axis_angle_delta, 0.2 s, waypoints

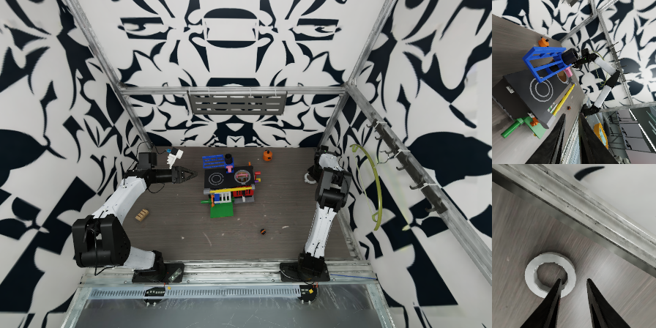R 457 -470 33, 12 -22 -97, -86 -51 1, 35. L 330 165 260, 26 -93 -26, -47 -36 81, 21. Camera -129 -46 891, 63 -2 -77, -1 -100 1

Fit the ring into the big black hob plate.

right position: 0.3 0.1 -1.4; rotation: 0.63 0.20 0.75 1.5; gripper: 3.5
left position: 0.0 0.0 0.0; rotation: -0.79 0.48 -0.37 0.1; gripper: 2.2
